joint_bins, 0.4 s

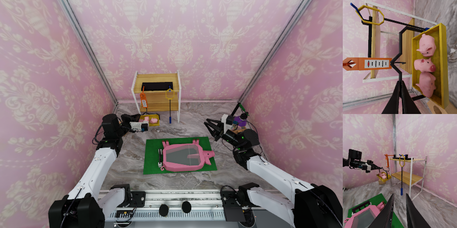R joints 14 66 26 49 -38 6, 308 -125 291, 61 78 12, 79 -62 -1, 25. L joints 5 66 43 5 28 89, 374 257 261, 88 -40 -27, -30 -3 -95, 6. Camera -51 64 797, 63 0 -77, 0 -100 0

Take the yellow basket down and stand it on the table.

128 128 128 128 128 128 68 115 92 104 116 79 104 0
